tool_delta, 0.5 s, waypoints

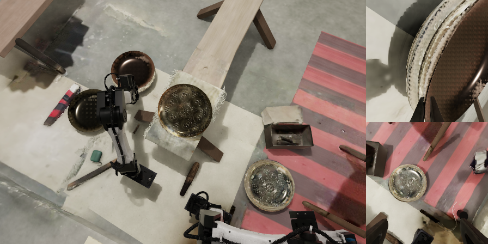R 397 747 -155, 49 87 6, 11 1 -99, 94. L -286 1130 516, -6 82 57, -9 -57 82, 8. Camera 1218, 0 96 27, 100 0 0

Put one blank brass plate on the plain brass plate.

R500500500500500501500 L500500502499500500492
